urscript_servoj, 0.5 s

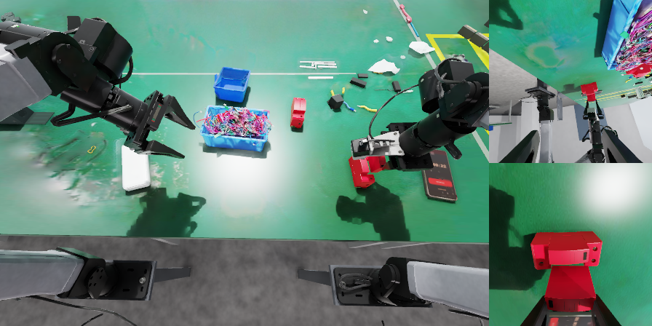R joints -7 85 62 -60 0 -99, 273 -340 93, 11 -1 -99, 99 3 11, 41. L joints -15 88 77 -68 44 -91, 260 123 190, -7 -69 -72, 96 -25 15, 63. Camera 33 -9 561, 43 1 -90, 2 -100 -1
servoj([-0.1266, 1.4814, 1.0800, -1.0447, 0.0065, -1.7275]) # right
rq_move(140) # right
servoj([-0.2661, 1.5416, 1.3393, -1.1897, 0.7695, -1.5897]) # left
rq_move(80) # left

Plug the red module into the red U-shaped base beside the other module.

servoj([-0.1266, 1.4957, 1.0403, -1.0061, 0.0047, -1.7278]) # right
rq_move(170) # right
rq_move(77) # left
